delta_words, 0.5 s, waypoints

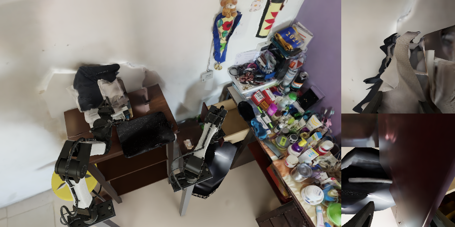R 338 1486 742, 39 91 15, 83 -42 38, 70. L -316 950 682, -5 -13 99, -1 99 13, 43. Camera 1678, 0 84 54, 100 0 0

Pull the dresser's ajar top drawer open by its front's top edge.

R left 37 up 14 near 5 tipnear 2 ccw 3 tipleft 6 L right 2 up 37 near 25 tipnear 1 close 43
